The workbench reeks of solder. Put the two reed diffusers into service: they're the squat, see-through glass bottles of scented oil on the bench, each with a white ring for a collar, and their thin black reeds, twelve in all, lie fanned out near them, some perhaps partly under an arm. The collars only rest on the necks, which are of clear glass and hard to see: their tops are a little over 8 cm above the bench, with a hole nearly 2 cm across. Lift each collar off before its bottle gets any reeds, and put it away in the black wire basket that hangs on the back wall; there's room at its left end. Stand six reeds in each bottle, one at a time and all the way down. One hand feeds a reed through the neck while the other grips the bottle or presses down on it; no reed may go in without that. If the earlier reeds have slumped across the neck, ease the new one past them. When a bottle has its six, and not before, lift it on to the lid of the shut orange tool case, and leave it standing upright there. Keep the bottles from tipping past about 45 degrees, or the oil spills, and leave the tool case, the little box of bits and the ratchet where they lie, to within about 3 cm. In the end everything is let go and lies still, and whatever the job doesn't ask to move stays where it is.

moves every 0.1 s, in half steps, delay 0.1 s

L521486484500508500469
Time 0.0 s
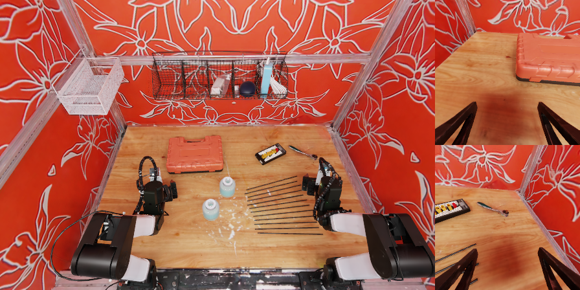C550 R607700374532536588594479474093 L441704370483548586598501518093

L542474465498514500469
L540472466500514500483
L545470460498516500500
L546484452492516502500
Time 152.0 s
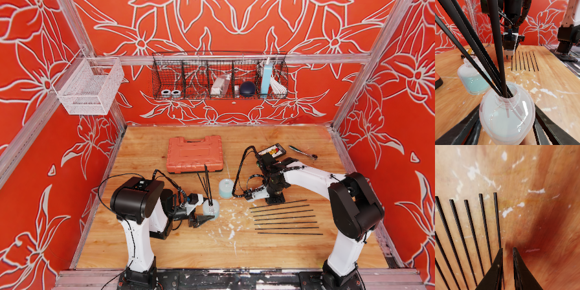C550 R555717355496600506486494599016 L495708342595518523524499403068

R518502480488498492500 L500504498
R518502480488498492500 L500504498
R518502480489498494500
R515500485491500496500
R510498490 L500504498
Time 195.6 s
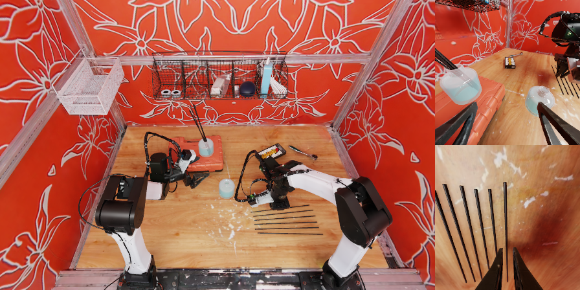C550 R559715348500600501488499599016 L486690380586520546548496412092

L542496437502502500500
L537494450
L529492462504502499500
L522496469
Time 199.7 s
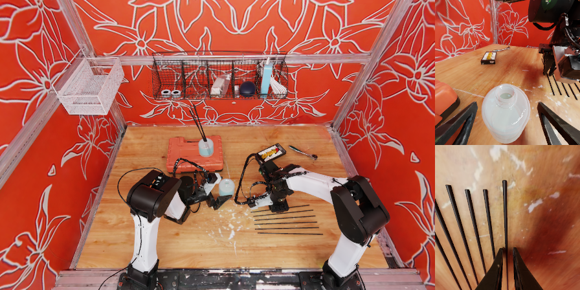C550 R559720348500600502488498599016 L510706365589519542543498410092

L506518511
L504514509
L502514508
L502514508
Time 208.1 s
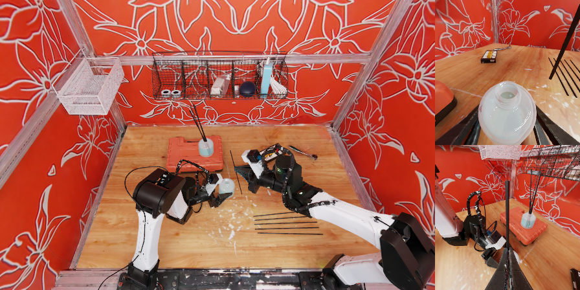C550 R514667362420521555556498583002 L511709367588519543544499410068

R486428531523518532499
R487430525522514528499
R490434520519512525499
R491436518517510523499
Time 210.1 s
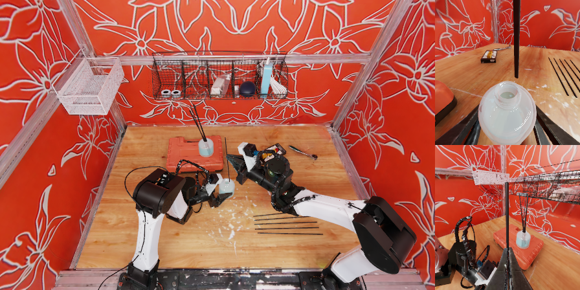C550 R508659369423502564564499577002 L511709367588519543544498410068

R501502496
R501502496
hold
R502502498
R502504498
R502506498
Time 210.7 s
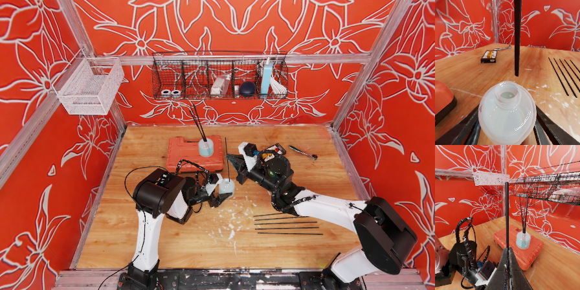C550 R508659369423501564564499577002 L511709367588519543544498410068

R500508500
R500508500
R500508500
R500508500
R500510500
R500508500
R500508500
R500504500
R500504500
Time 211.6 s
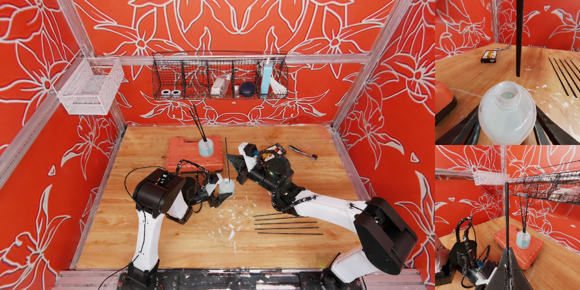C550 R508659368423501564564499577002 L511709367588519543544498410068

L500504498
L500504498
hold
R495502503
R489504504
R483504507
R480506510
R478504513
R482498514
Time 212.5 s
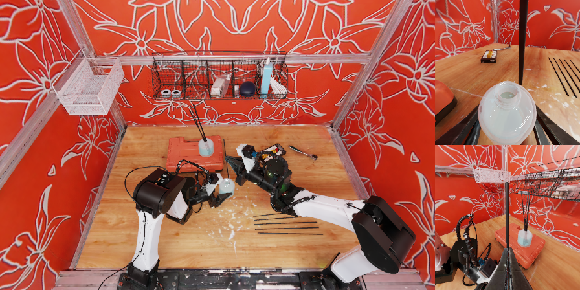C550 R507662368422504563563500578002 L511709367588519543544498410068

R488496513
R492502512
R492508512
R494514509
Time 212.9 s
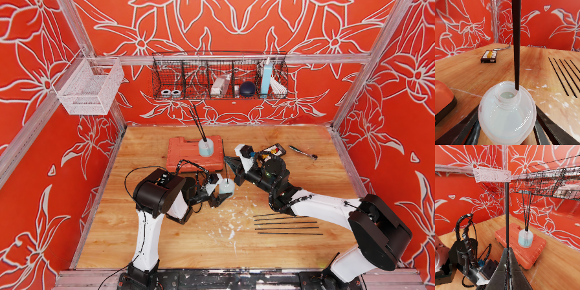C550 R506662368422503563563500578002 L511709367588519543544498410068

R496520509
R497522507
R497522507
R497520507
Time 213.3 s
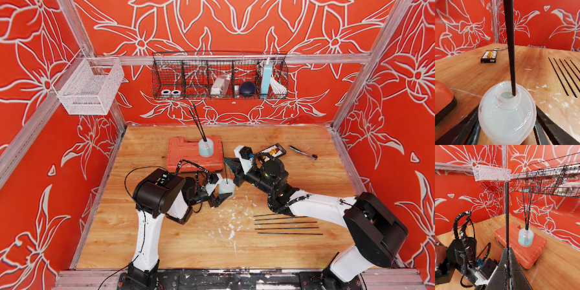C550 R506664369422503563563500578002 L511709366588519543544498410068

R497514507
R497514507
R497514507
R495520507
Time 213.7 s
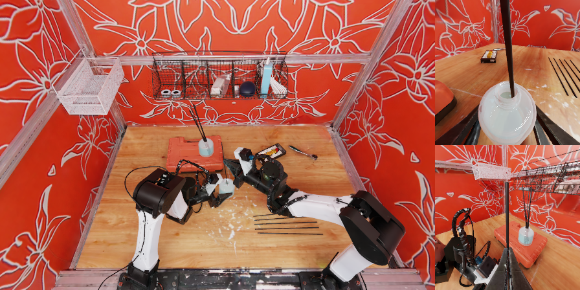C550 R506666369422503563563499578002 L511709366588519543544498410068

R495522507
R497522507
R497518507
R497516507
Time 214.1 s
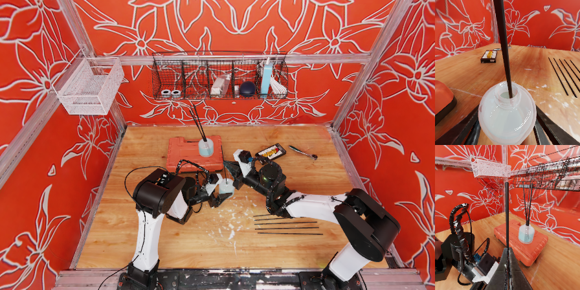C550 R506670369423504563563500578002 L511709366588519543544498410068

R497516507
R497518507
R497520507
R497520507
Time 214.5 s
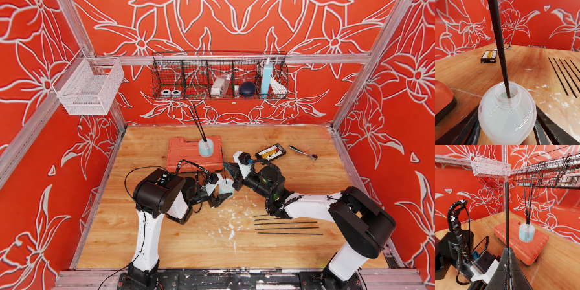C550 R506672369423503563563499578002 L511709366588519543544498410068

R497520507
R497518507
R497516507501502504499
R499518504
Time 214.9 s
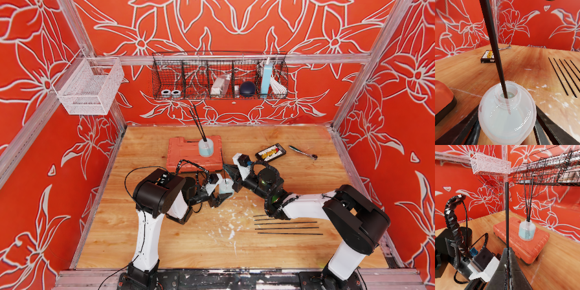C550 R505675370423504563563499578002 L511709366588519543544498410068

R499518504
R501520504
R499522504
R501520504
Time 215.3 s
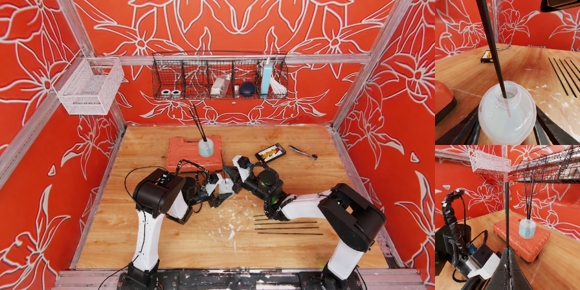C550 R505678369423504563563499577002 L511709366588519543544498410068

R501516504
R501510504
R499504504
R499502504
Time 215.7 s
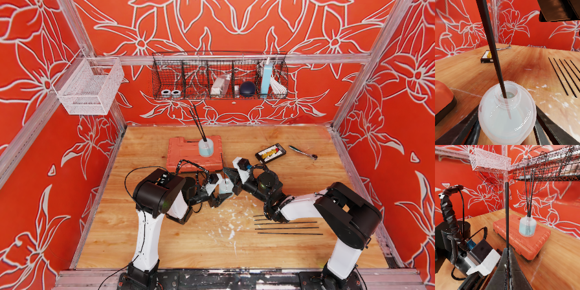C550 R506680369423503563563499577002 L511709366588519543544498410068

R499504504
R499504504
hold
hold
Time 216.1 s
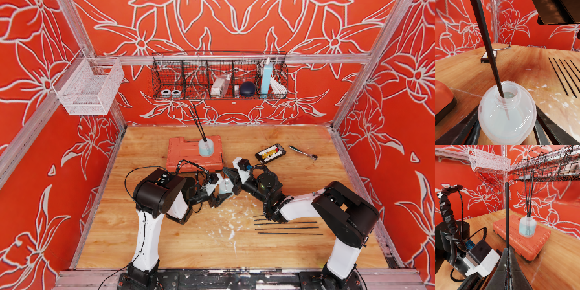C550 R506681370423503564564500577002 L511709366588519543544498410068

hold
hold
hold
hold
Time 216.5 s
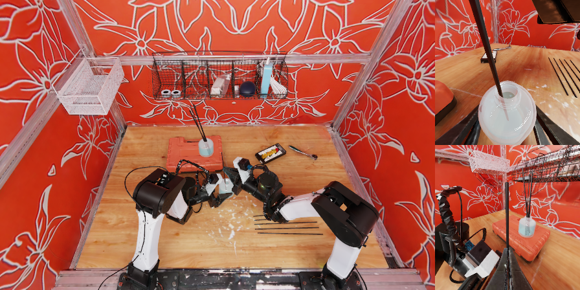C550 R506680370423502564564500577002 L511709366588519543544498410068

R498502500500500500515
R498500500500500500515
R498500500500500500511
hold
hold
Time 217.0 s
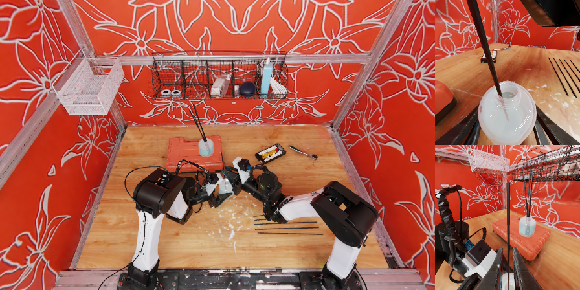C550 R505681370423502564564500577016 L511709366588519543544498410068

hold
R523496481500498498500
R548496464499498496500
R551494459
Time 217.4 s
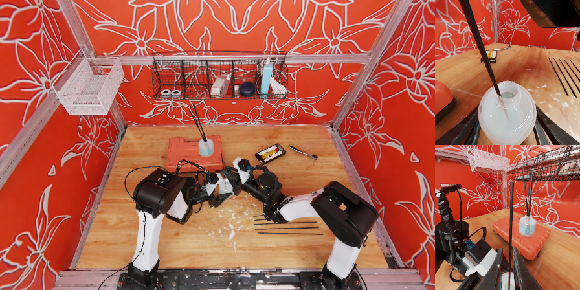C550 R507683368423505564564501577016 L511709366588519543544498410068

R559490458499492484500
R564502463496486470500
R553514469494486471500
R542534467491482463500
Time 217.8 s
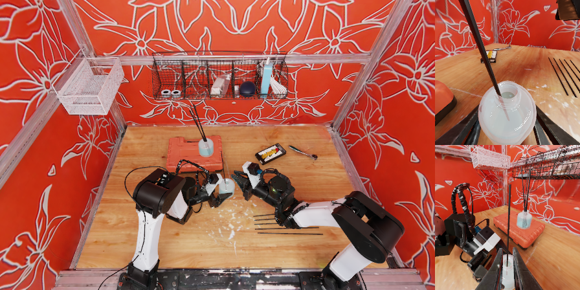C550 R516679364423508563563498577016 L511709366588519543544498410068

R536560464483478454500
R544568463481474445500
R550560464481474445500
R548552462483472444500
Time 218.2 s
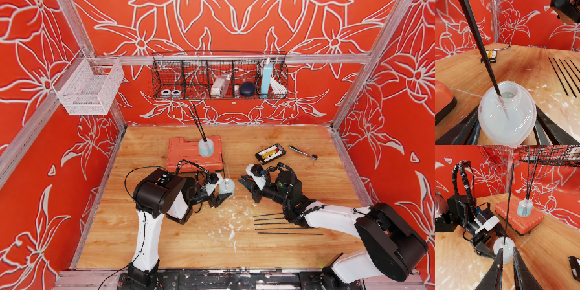C550 R524685360422529556556490582016 L511709366588519543544498410068

R547554458481470445500
R550556455478470443500
R552554453478470443500
R555552448479470445500
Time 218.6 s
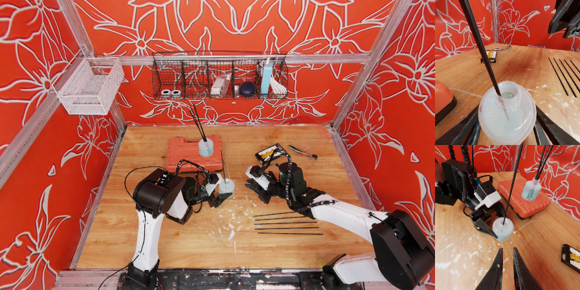C550 R530691358428553545544483588016 L511709366588519543544498410068

R557550448479470445500
R559550448477470445500
R562552451477472445500
R566556452477474443500
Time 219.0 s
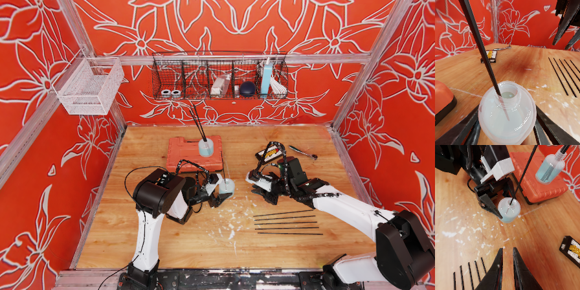C550 R537695355439571533528480594016 L511709366588519543544498410068

R569558449474474442500
R570554451477474443500
R570550451477476443500
R572546451477476443500
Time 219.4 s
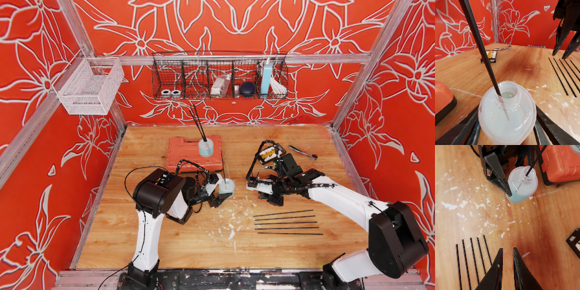C550 R545702351457587522514483598016 L511709366588519543544498410068

R572544451477476443500
R572542451477474443500
R568540450475474446500
R554530455477480458500
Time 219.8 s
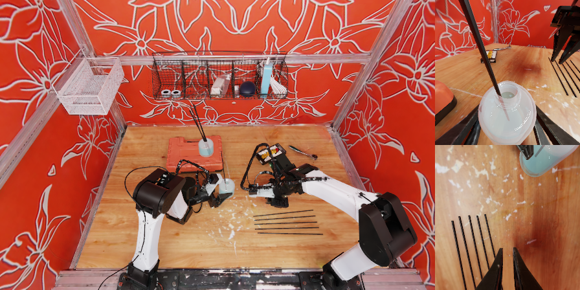C550 R552707349476596514503486599016 L511709366588519543544498410068

R543528461482484469500
R536526464485488476500
R530526466486488480500
R528528464484490483500
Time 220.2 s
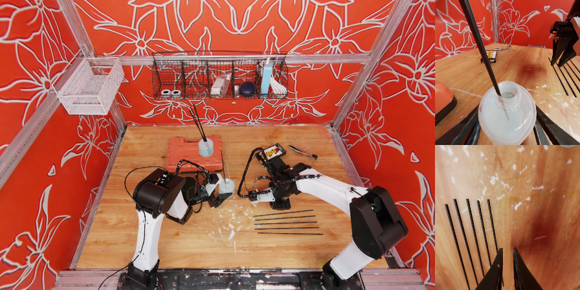C550 R557711348490599509495490599016 L511709366588519543544498410068

R526528464483490485500
R525528462483492485500
R524526465485492487500
R524526465485492487500
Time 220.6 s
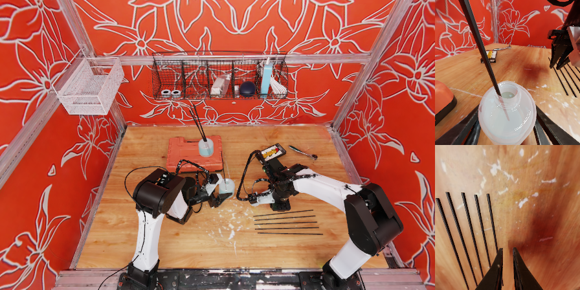C550 R558714347494600508493492599016 L511709366588519543544498410068

R522524465486492489500
R518518468486494491500
R516512468486494493500
R514508469487494494500
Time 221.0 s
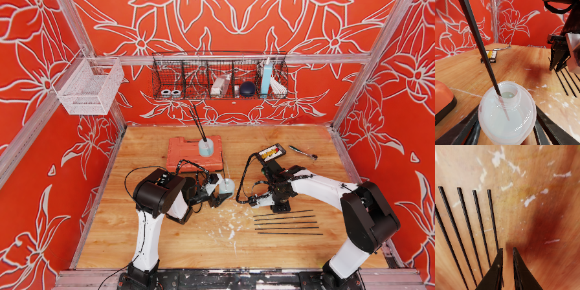C550 R559716347497600507492493599016 L511709366588519543544498410068

R514508469487494494500
R514508469487494494500
R515508471487496494500
R511506475489496496500
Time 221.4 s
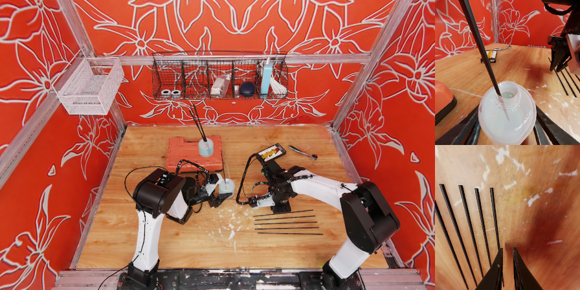C550 R560717345498600505491494599016 L511709366588519543544498410068

R509502482491498498500
R504500489
R501500494
hold
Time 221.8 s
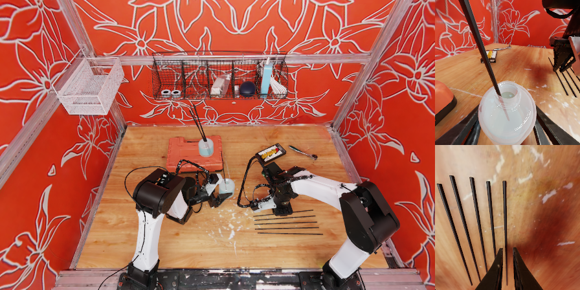C550 R561717343500600501489499599016 L511709366588519543544498410068

hold
hold
hold
R498506500
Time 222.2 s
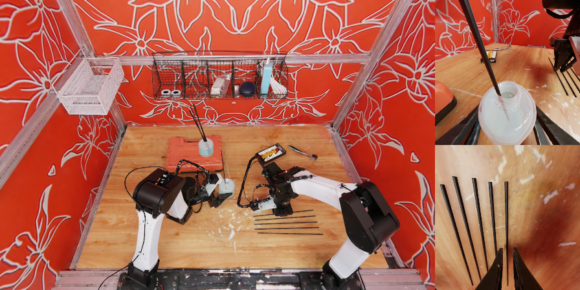C550 R561717343500600501489499599016 L511709366588519543544498410068

R500512500
R500516500
R497518505
R494512509
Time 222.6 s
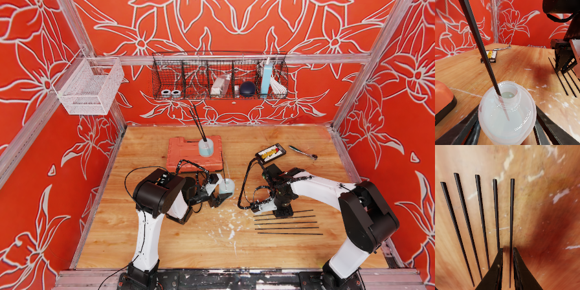C550 R562719341501600499489501599016 L511709366588519543544498410068

R492508512505500503500
R492504512507500503500
R492504512507500503500
R492504512507500503500
R494504511505500503500
R492504512507500503500
R492504512507500503500
R494504511507500503500
R494504511507500503485
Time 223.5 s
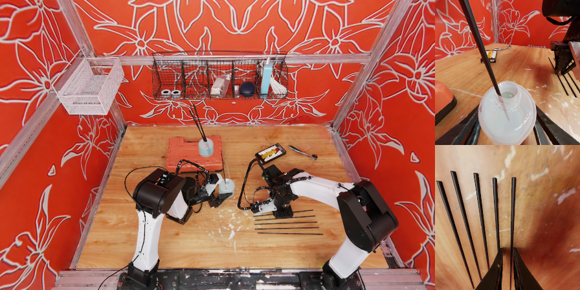C550 R562720341501600499489501599016 L511709366588519543544498410068

R494504511505500503485
R495504507
R495502505
R495502505
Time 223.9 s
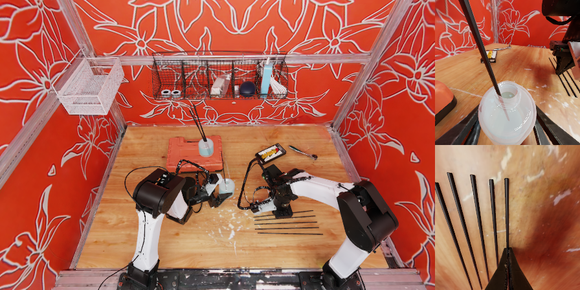C550 R562720342500600500489500599002 L511709366588519543544498410068

R497502505
R497502505
R495502505
R497482505504502497499
R497462507504502491499
R497424507503502495499
R500386508504502499499
R489372516507510515499
R477372517509514527499
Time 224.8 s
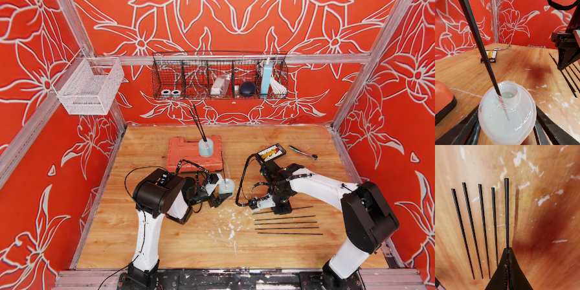C550 R559712343500600501488499599002 L511709366588519543544498410068

R469384516509518537499
R465392519509522543499
R463392522509522547499
R458386525512524549499
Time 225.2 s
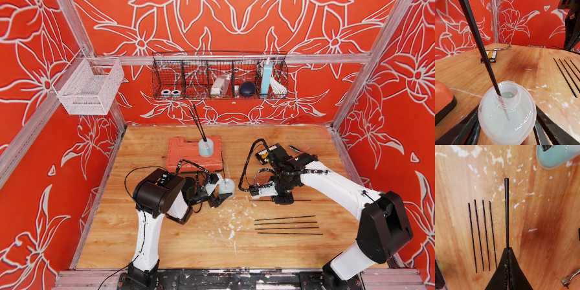C550 R555697347484598507495492600002 L511709366588519543544498410068

R456386527514524550499
R454386527514524552499
R455390529517524554499
R452388534519524555499
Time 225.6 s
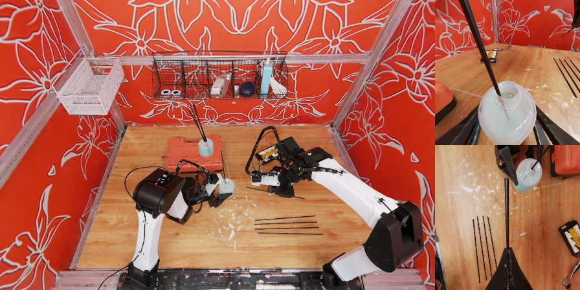C550 R548684350462591514509488599002 L511709366588519543544498410068

R448388537522524557499
R448388537522524559499
R448394537522524559499
R450400536520524559499
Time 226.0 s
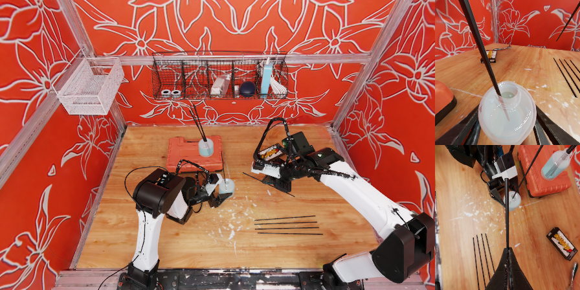C550 R542675353446581524521485597002 L511709366588519543544498410068

R448408535520524559499
R446408535522524559499
R442410534524524560499
R438406535527522562499
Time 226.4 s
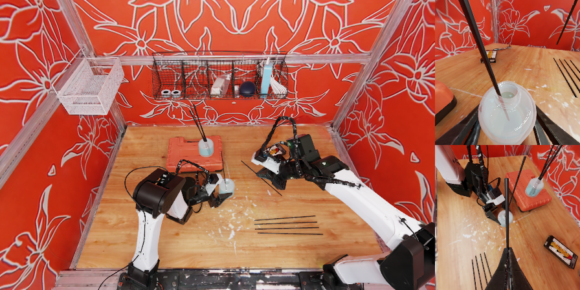C550 R536669356433565535535487593002 L511709366588519543544498410068

R433406534529522562499
R436406535529524564499
R438404535531526563499
R444402538531528565499
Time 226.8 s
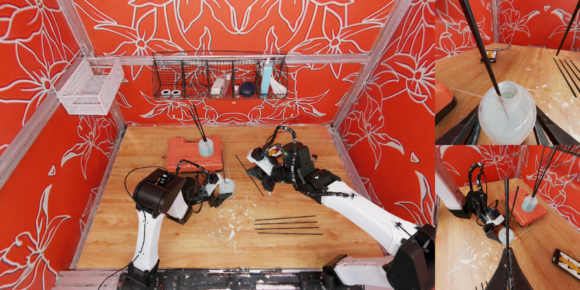C550 R524668358423545544546492588002 L511709366588519543544498410068

R449400539534530567499
R451402538534532567499
R454420544527528556499
R462428546523524544499
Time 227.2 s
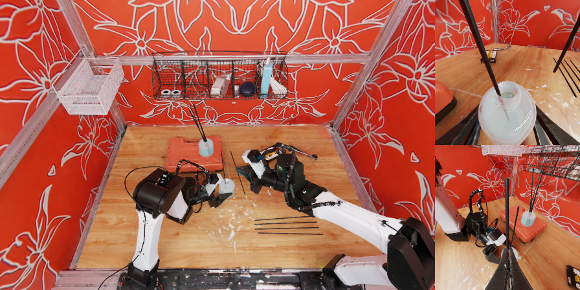C550 R516666359419526553554496584002 L511709366588519543544498410068

R475432548522520537499
R483434538518516531499
R486438531517512525499
R487442525515510524499
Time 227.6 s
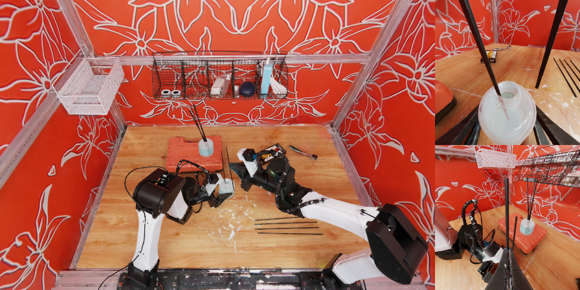C550 R511666364421516559559498581002 L511709366588519543544498410068

R487444525514510522499
R486444523514510520499
R486444523514510520499
R486444523514510520499
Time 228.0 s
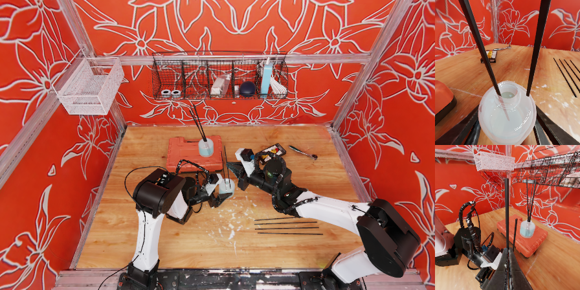C550 R508667365421513560560499580002 L511709366588519543544498410068

R490446522512508518499
R496446519511508516499
R499448516509508515499
R499448516509508515499
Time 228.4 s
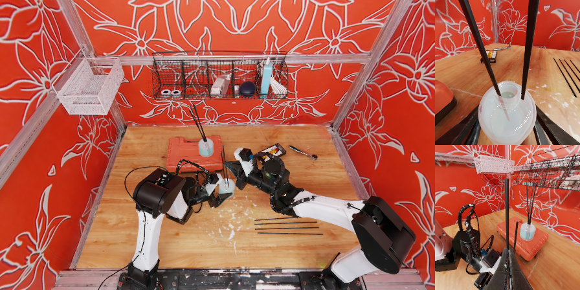C550 R507666366421511560561499579002 L511709366588519543544498410068

R499448516509508515499
R499448516509508515499
R499448515511506512499
R500452512510506510499
R504464509510506508499
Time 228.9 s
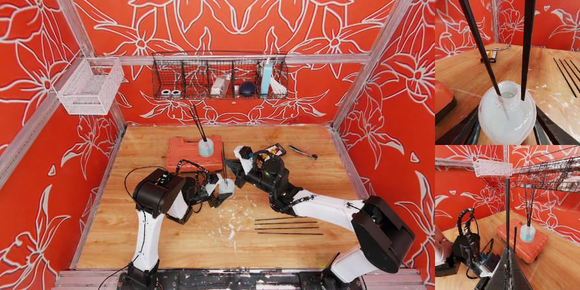C550 R506664367422508561562501579002 L511709366588519543544498410068

R505476507509504504499
R505486503506502501499
R502504498
R499512496
